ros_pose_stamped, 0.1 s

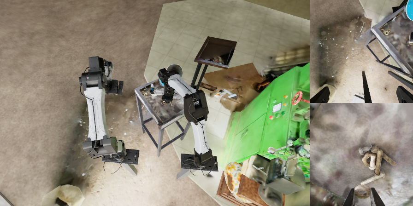R 365 -27 58, -3 -3 -100, 98 -17 -2, 22. L 268 271 302, 47 -1 -88, -1 -100 1, 95. Camera -191 20 988, 50 3 -87, 8 -100 1
right_pose: {position: {x: 0.3654, y: -0.0265, z: 0.0580}, orientation: {x: 0.766, y: 0.643, z: -0.019, w: 0.003}}
right_gripper: {position: 0.0221}
left_pose: {position: {x: 0.2678, y: 0.2714, z: 0.3016}, orientation: {x: 0.971, y: -0.003, z: 0.240, w: 0.007}}
left_gripper: {position: 0.0946}

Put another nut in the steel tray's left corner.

right_pose: {position: {x: 0.3632, y: -0.0271, z: 0.0616}, orientation: {x: 0.767, y: 0.641, z: -0.019, w: 0.002}}
right_gripper: {position: 0.0183}
left_pose: {position: {x: 0.2679, y: 0.2713, z: 0.3017}, orientation: {x: 0.971, y: -0.004, z: 0.240, w: 0.007}}
